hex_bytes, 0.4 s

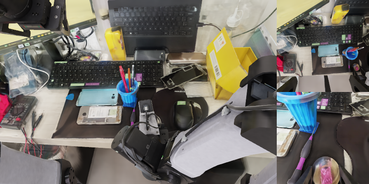R -3 513 290, -9 54 84, 99 -1 11, 45. L -219 228 379, 5 88 47, 100 -2 -8, 92. Camera 530, -4 77 64, 100 5 0

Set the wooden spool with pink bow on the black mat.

8008008008008008008FF800800800800800800001
